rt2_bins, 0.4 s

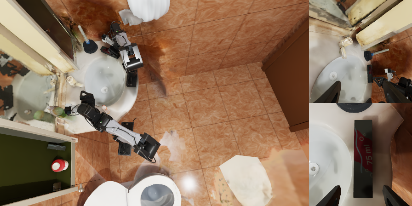R 140 -387 69, 45 -19 -87, -40 -91 -1, 65. L 227 47 212, 62 -73 -29, -21 -51 83, 68. Camera -188 382 1058, 2 -35 -94, -100 -4 0

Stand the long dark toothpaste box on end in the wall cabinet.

0 140 114 116 118 123 123 78 128 128 128 128 128 128 72
